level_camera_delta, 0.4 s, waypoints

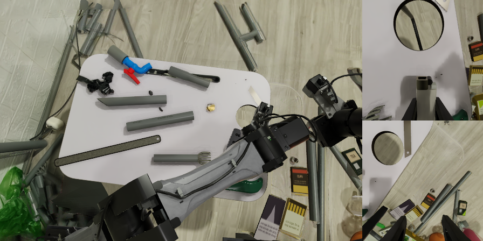R 334 638 156, -11 97 21, 87 0 50, 49. L 172 705 109, 10 98 19, 93 -2 -38, 24. Camera 759, 0 97 25, 100 0 0

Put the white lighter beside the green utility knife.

R506503499496502499499 L502535497500498503476
